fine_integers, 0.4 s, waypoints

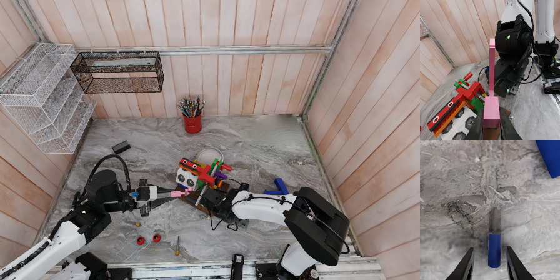R 196 -166 21, 31 -25 -92, -45 -89 9, 36. L 184 55 239, 16 -97 -16, -94 -10 -33, 17. Camera -115 -55 858, 63 -1 -77, -3 -100 -1
19582,-16595,2060,28438,-6575,5386,3565,18367,5481,23859,12814,-15295,14628,1657

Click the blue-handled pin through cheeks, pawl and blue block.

19582,-16595,2060,28438,-6572,5386,3590,18948,5536,23927,13114,-15208,14906,155
